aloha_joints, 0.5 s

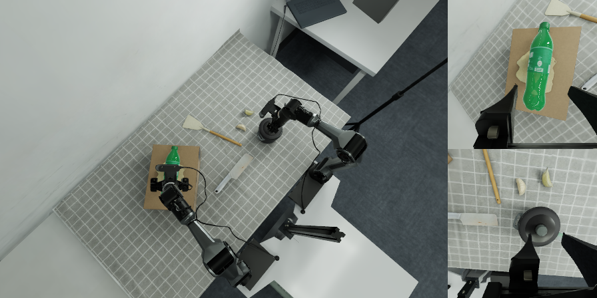R joints -1 86 -67 1 66 -6, 306 -298 161, 15 1 -99, 10 -100 1, 58. L joints -8 106 -103 -4 65 41, 460 220 217, 41 -11 -91, -69 -68 -23, 95. Camera 184 188 1273, 18 -20 -96, -74 -67 0
[-0.131, 1.850, -1.792, -0.071, 1.134, 0.711, 0.96, -0.020, 1.506, -1.173, 0.013, 1.151, -0.097, 0.58]

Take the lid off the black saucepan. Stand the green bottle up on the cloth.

[-0.146, 1.947, -1.894, -0.079, 1.178, 0.769, 0.95, -0.020, 1.511, -1.183, 0.014, 1.161, -0.102, 0.57]
